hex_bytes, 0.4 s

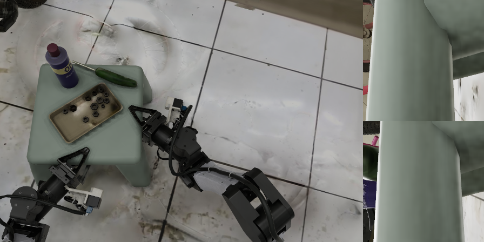R -62 899 385, -78 3 63, 2 100 -2, 53. L -177 899 262, 63 3 78, 0 100 -3, 53. Camera 1071, 7 92 38, 100 -8 0

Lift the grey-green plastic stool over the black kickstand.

7E87E97F681D7FF807FEE7F68037FF7FA7FA805FE2
